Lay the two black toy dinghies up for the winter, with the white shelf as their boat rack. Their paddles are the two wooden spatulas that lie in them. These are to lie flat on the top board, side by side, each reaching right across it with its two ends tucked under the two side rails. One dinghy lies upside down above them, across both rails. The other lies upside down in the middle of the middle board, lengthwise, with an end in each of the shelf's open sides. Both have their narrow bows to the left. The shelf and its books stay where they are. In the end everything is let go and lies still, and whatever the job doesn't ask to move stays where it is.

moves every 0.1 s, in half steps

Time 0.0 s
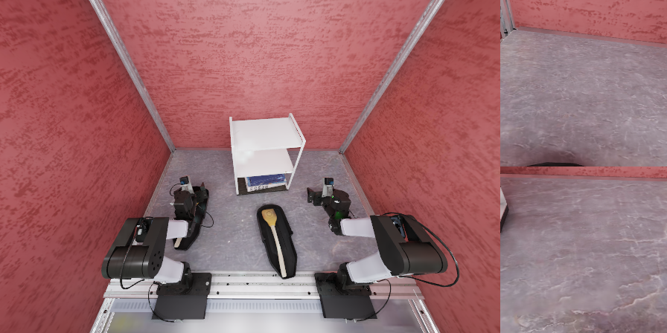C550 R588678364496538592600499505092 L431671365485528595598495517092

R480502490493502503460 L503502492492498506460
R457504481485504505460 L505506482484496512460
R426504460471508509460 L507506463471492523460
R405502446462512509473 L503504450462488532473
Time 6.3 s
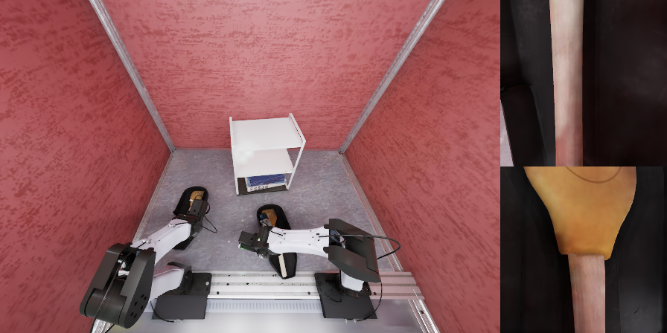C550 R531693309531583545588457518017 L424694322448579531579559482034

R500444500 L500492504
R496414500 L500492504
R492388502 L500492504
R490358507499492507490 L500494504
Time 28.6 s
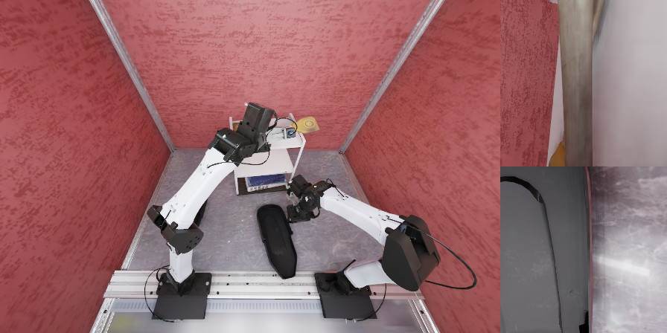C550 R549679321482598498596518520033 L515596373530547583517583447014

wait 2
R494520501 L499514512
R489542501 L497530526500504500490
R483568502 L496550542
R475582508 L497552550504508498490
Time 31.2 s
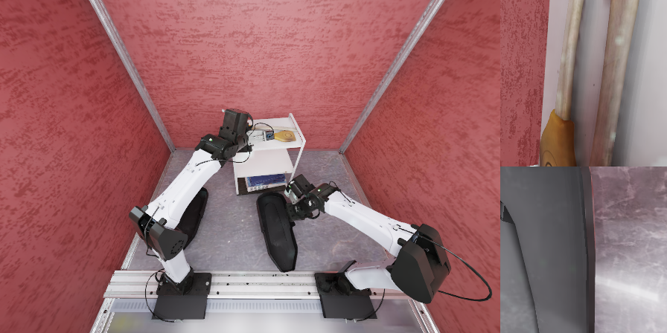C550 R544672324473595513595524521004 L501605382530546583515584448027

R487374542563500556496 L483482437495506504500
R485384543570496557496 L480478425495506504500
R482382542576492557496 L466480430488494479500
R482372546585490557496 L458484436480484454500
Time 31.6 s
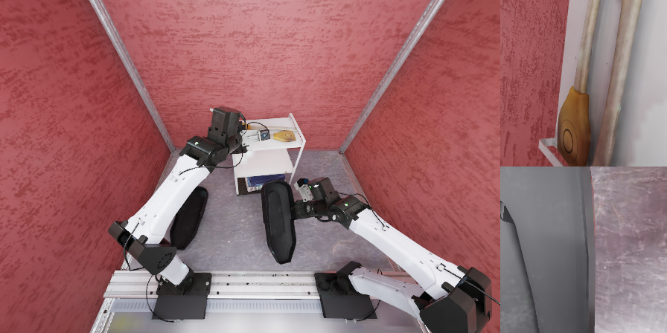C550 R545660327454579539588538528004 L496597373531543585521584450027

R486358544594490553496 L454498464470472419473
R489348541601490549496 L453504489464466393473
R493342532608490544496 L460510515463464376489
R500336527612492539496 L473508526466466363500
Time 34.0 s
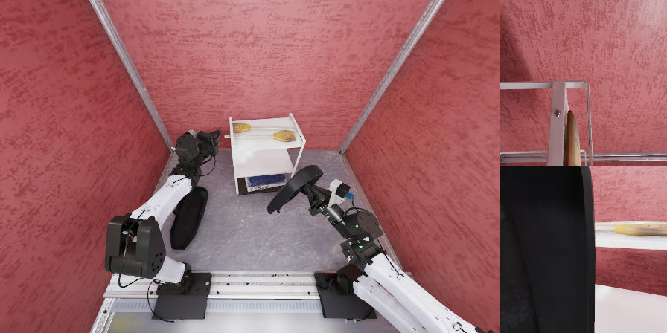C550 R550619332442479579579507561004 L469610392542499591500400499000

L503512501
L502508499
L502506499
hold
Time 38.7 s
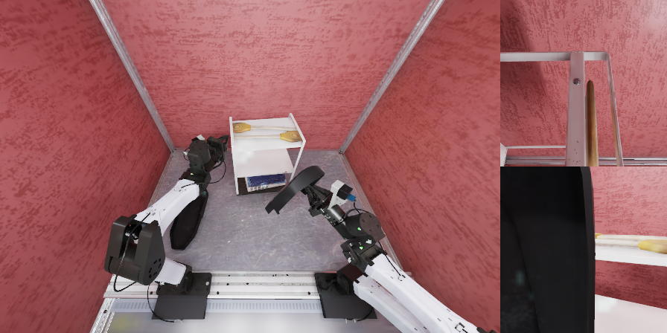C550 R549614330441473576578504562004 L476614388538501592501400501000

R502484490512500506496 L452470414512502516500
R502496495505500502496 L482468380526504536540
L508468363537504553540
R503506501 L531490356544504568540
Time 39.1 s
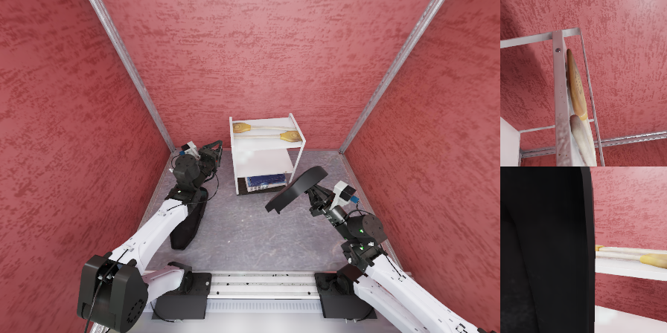C550 R549612329441470575578503563004 L474610369542496591516402488042

R501508502 L543502358547504575525
R501508502 L541520367553500579518
R501510502 L535528374557496581506
R501510502 L536540381562496583500
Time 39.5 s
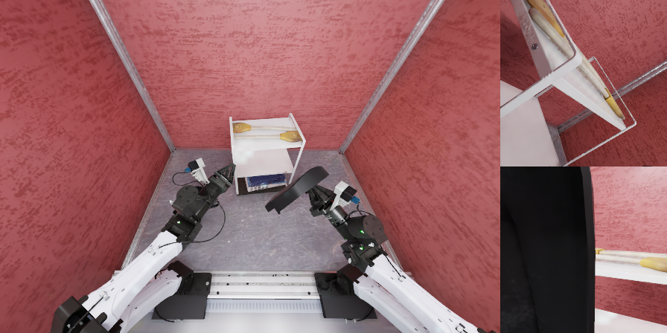C550 R549612329441469574578503563004 L485615344553491585547420462062

R501510502 L534544386566496582500
R501506502 L535548392572496581500
L538548395574496580500
L545540405577498578500
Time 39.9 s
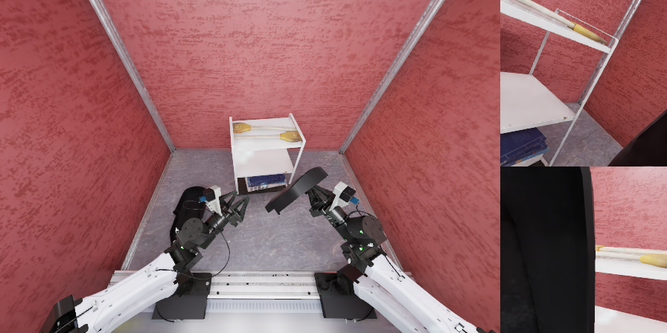C550 R549613329441469575578503563004 L496627323565487575566461436062

L549530412579498573500
L548512433575494564500
L550500447569494556500
L543490470555490545500
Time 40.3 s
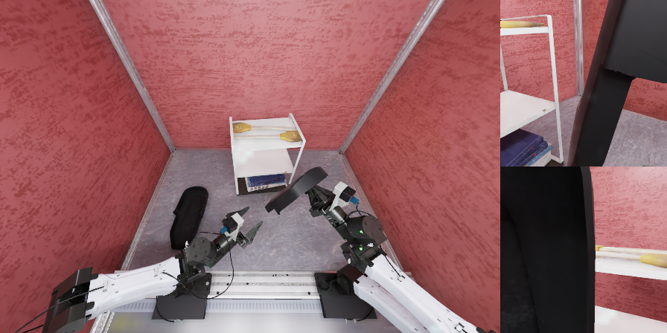C550 R549613329441469575578503563004 L507632308575486564566507425062

L534486484545488534500
L516476497531488518500
L503464505520488504500
L494460510511490495500
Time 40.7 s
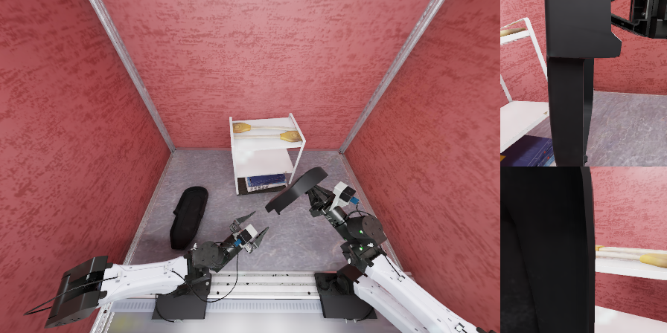C550 R549613329441469575578503563004 L511634306576487564565527429062

L494468510506492495500
L497474508503494496500
L497476508502496495500
L498480505
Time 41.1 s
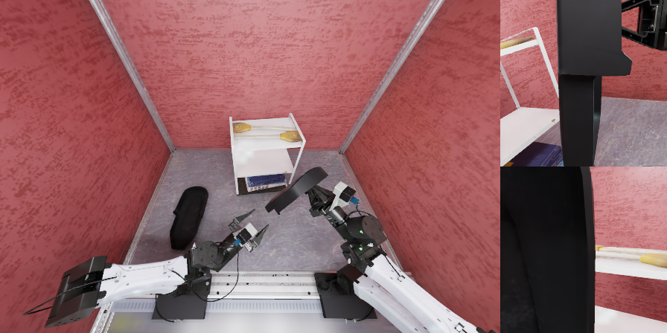C550 R549613329441469575578503563004 L510631307574485565566527430062

L497490504
L498496501
hold
hold
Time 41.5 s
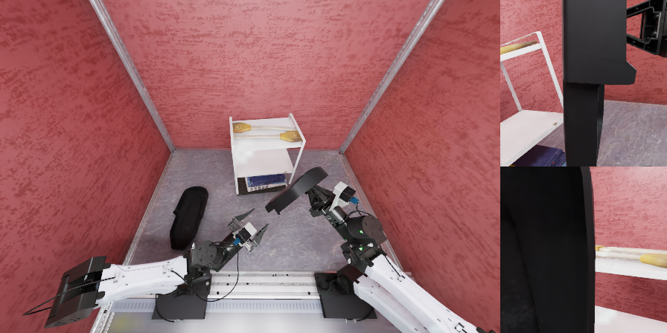C550 R549613329441469575578503563004 L510630307574484565567527431062

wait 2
L515496513499498503500
L529490524
L547488542
L556492551
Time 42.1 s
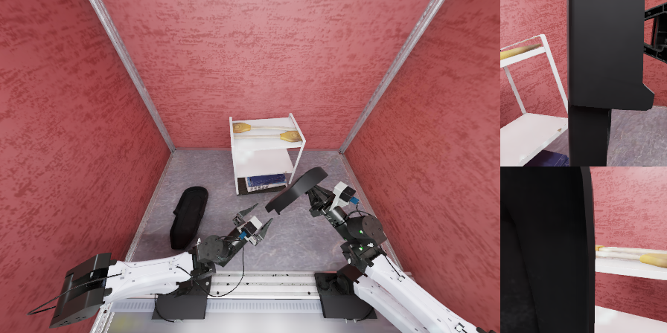C550 R549613329441469575578503563004 L515629312572486568569528433062

L553494546
L547484533502506495500
L529480515503506492500
L517486503503506492500
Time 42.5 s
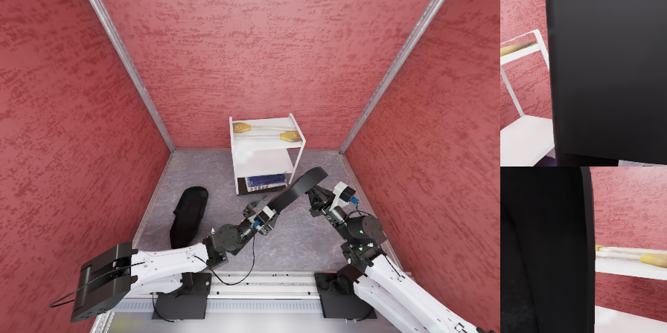C550 R549613329441469575578503563004 L521628318572487569569529434062

L507492497501506493500
L505496496500506496500
L505500497500506496460
L504500498500504496460
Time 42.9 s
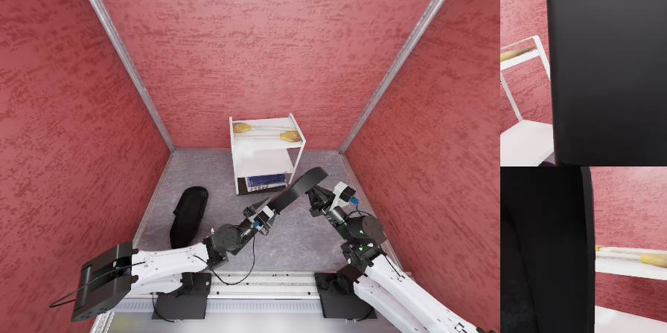C550 R549613329441469575578503563004 L522627317573485567568529433035

L504502498498504496460
L498502501499500498475
L498502501499500498476
L498502501499500498476
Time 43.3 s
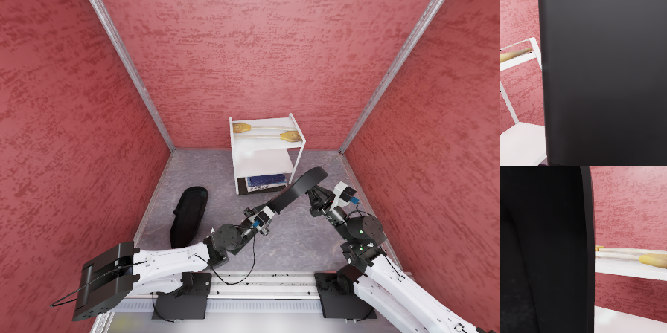C550 R549613329441469575578503563004 L522627317573485566568528432024

R500500500500500500530
R497500499500500500530
R498502501498500501521
R496508502 L497496499
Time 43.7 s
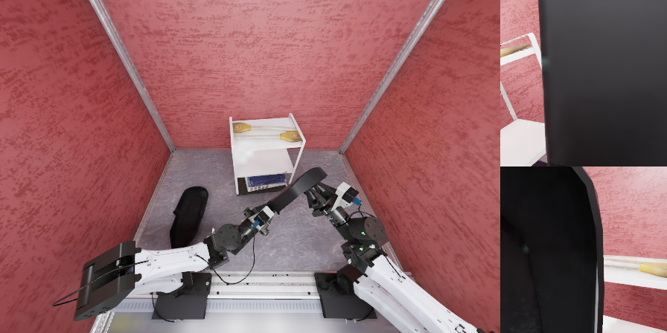C550 R549611328442466574578502563033 L522628317573486567568528432024

R497510504 L497492499
R497512504 L497492499
R507516492 L497492499
R516522481 L497492499
R528532466 L497494499
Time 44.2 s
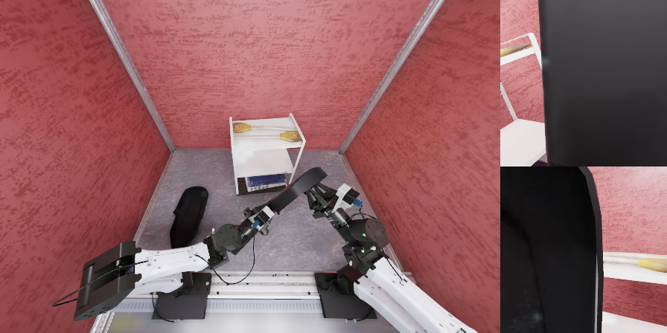C550 R551612326442467574578503562033 L522628317573486567568528432024

R536536454 L497494499
R539542452493500495500 L497494499
R535550452490496494500 L497492499
R553550490480514492500 L497492499
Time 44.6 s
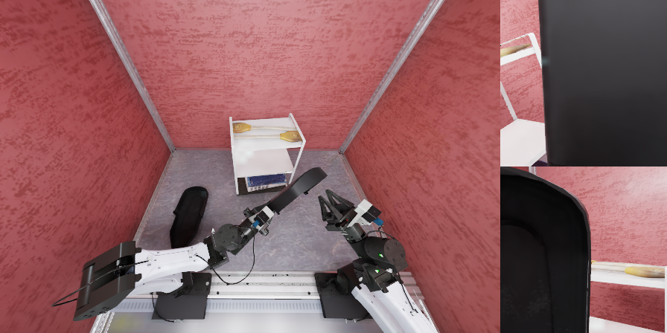C550 R560611316446461574581501559033 L522628317573485567568527432024

R571546524472534491500 L499494498
R596526547463554493500 L497502504519498511490
R611498547463564493500 L496514506534498524490
R626462535464572486500 L503526516563494548490
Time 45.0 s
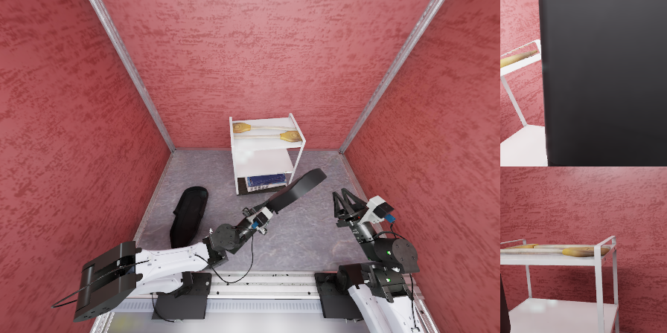C550 R575611321468472591594506534033 L520628319572482567568537436024

R630454531459576480500 L515536522583490567490
R585448526453552467500 L535538532599488581490
R542448522448526461500 L549530537608486586490
R470458521450486455500 L557514539603488581490
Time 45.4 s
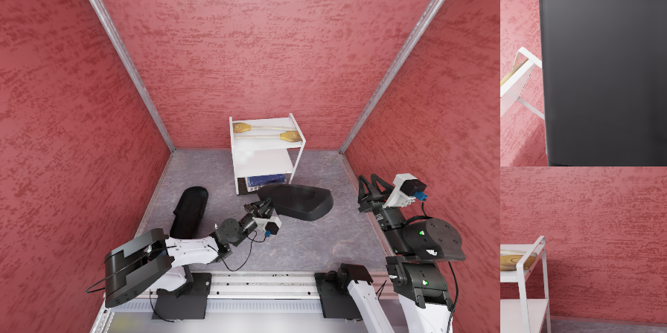C550 R588594324491490599600497509033 L524638325575485565546582465024

R421470520452456456500 L561494539598490570490
R378496514456432459500 L553478532584492555490
R355506507460420464500 L543482526568494545490
R346516498467416467500 L529492515545496529490
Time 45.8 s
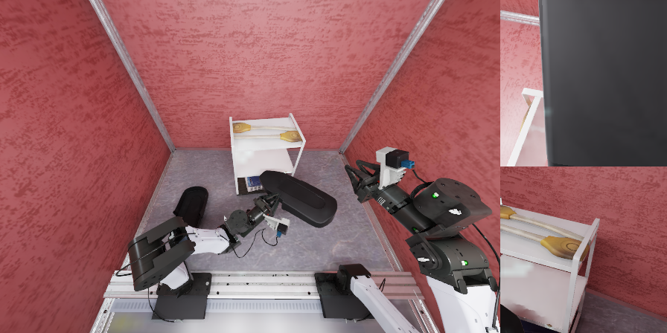C550 R571588328462512592590484540033 L530637331577483561520598502024

R347516491471418472500 L519496507526498517490
R364516490477428475500 L512498503513500509490
R380512486482438477500 L512496503506500504490
R408510489489454481500 L512496503
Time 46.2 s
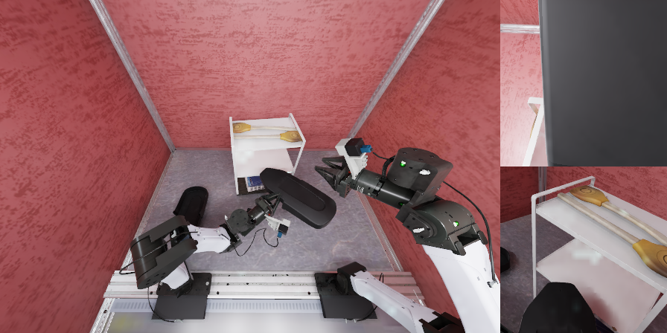C550 R549589329435529570568482571033 L531637331578482561515598510024

R426506489494464483500 L511496504
R457504489497476488500 L511498504
R479500488501486493500 L507502501
R492494488503492496500 L504504500
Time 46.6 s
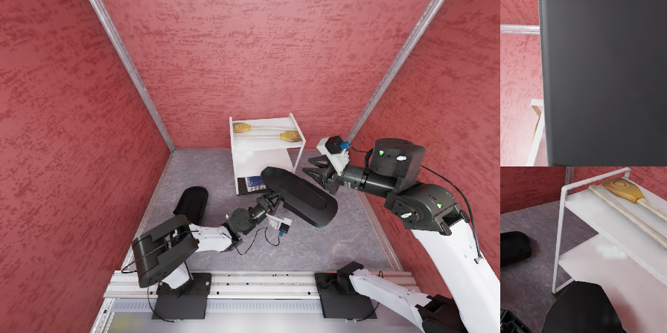C550 R542592330430536562560482578033 L532636332577482561515598511024

R495494489504492498500 L504504498
R496492491504492498500
R496492491504494498500
R497492493502494499500
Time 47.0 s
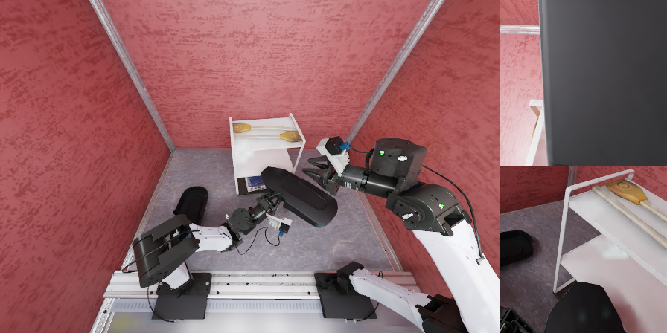C550 R542591329430536561559480579033 L532637332577482561515598511024

R496496495
R496500497
R498504501
R499504503
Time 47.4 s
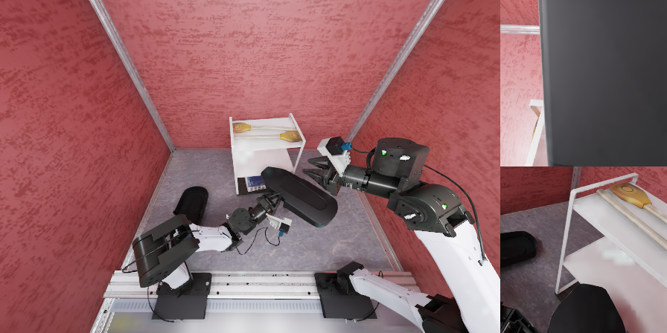C550 R542590328428536560557480580033 L532637332577482561515598511024

hold
hold
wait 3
L490500511
L477500522
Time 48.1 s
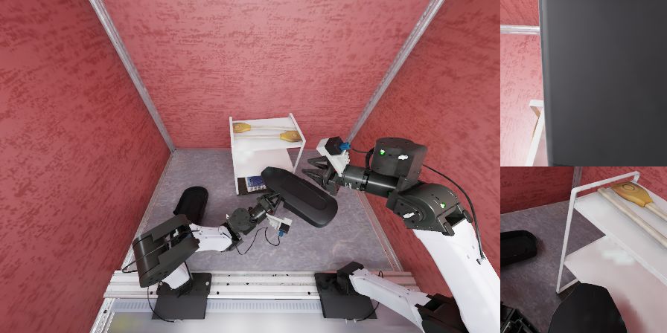C550 R541591328428536560557480580033 L532637332578482560515598511024

L465500534
L453500545
L445502547
L442502546
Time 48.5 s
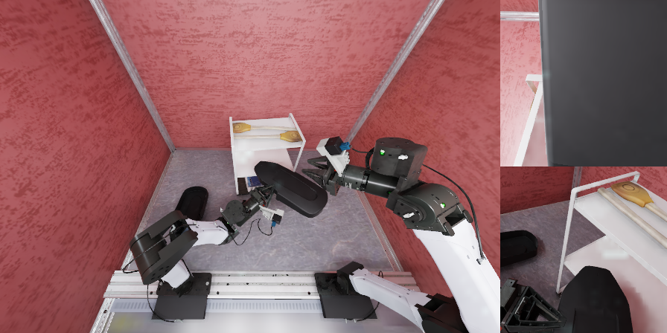C550 R541591328428536560557480580033 L525637341576482563514598511024

L436502546498506501490
L432500548498506501490
L432500553498506501490
L435500553498504501490
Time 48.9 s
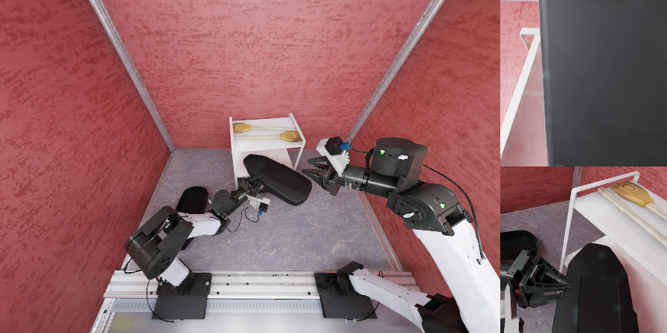C550 R541591328428536560557480580033 L513637353575482564514598512024

L444502564499492503490
L454506575500480504490
L456516574499466507490
L451522570499452507490
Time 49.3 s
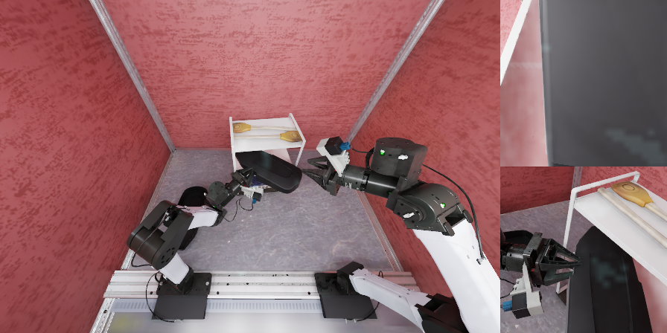C550 R541591328428536560557480580033 L506636363569481570512598514024

L454520562499442507490
L459516557499434507490
L475512550499434507490
L486514544499436507490
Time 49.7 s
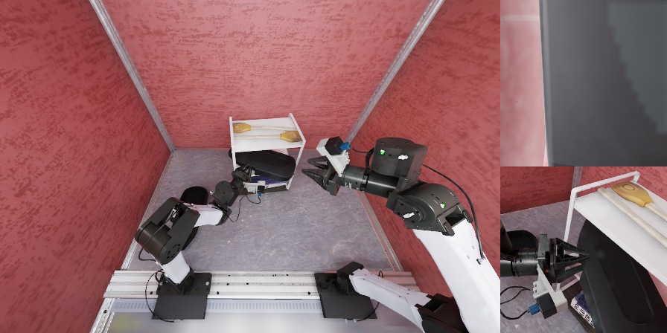C550 R541591328428536560557480580033 L504637371549482586506598517024

L495518545499436507490
L497520546497438508490
L508518540497442508490
L513514536497446508490
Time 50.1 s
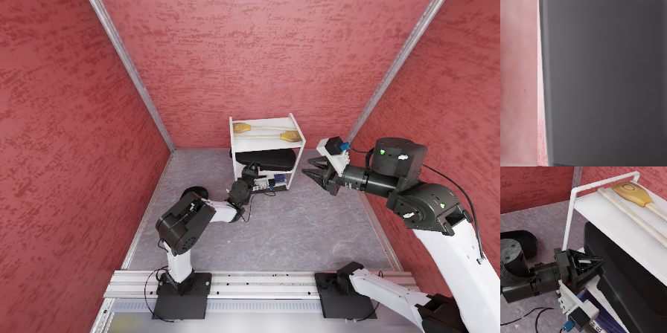C550 R541591328428536560557480580033 L508640377526483595500598518024

L513514532496454506490
L512520525495460507490
L498532519491470509490
L488542512486480513490
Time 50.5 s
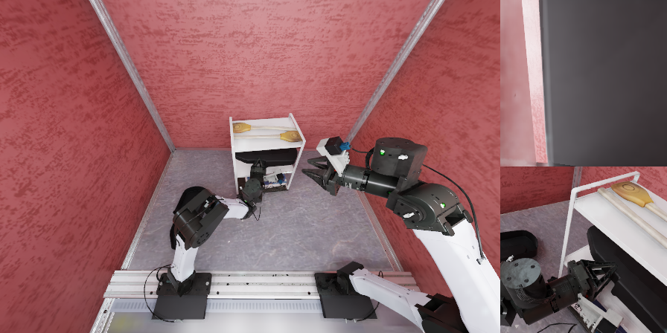C550 R541591328428536560557480580033 L512641381511484598496599517024

L483536506487486511490
L488526503491492509490
L492518502495494507490
L494514501496496506490
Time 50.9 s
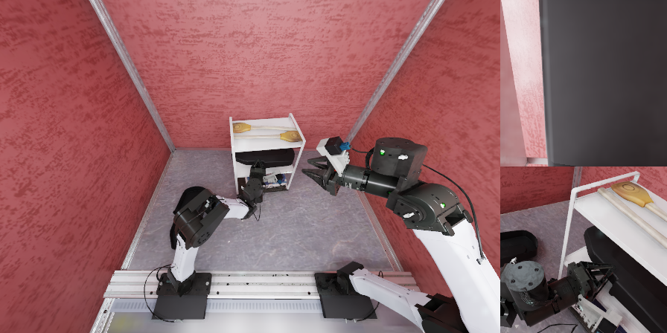C550 R541591328428536560557480580033 L511643381508487599493599513024

L494516501484496503514
L495522503470494503508
L496520502462494500518
L493516499457494498509
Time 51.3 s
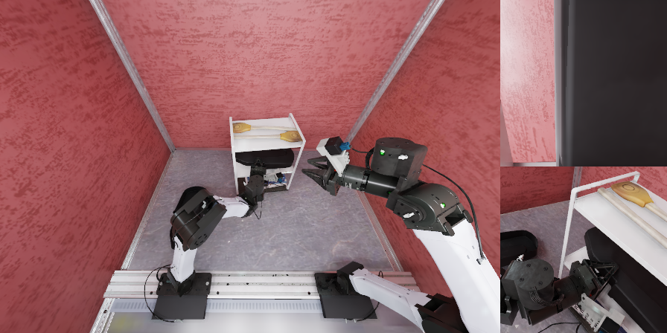C550 R541591328428536560557480580033 L512645383507497600494600504039

L491522495461494501517
L490528494466496503512
L490528494476496505507
L491526491481498507500
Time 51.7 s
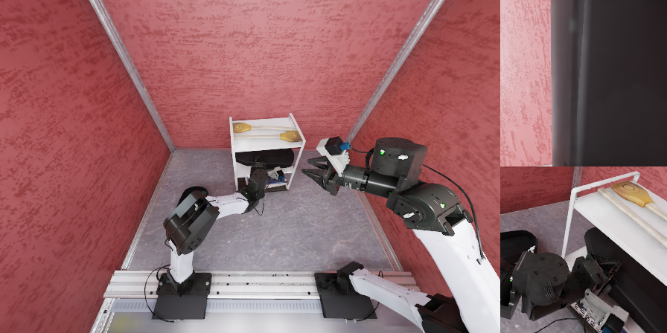C550 R541591328428536560557480580033 L512645383505508599496600492053

L491520491486498507500
L491514491489498505500
L490518485490498507500
L492520479492498506500
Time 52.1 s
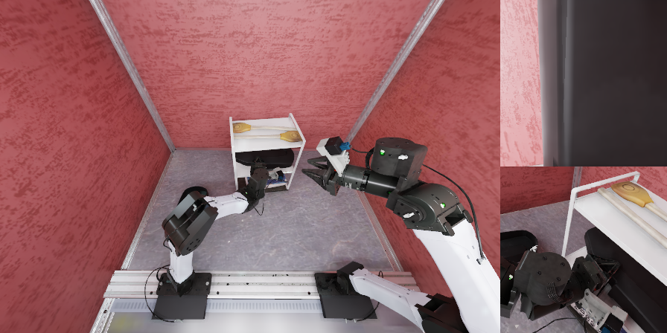C550 R541591328428536560557480580033 L511646382505512599496599489053

L495522471494498505500
L495522467495498504500
L495520458495498504500
L495516452
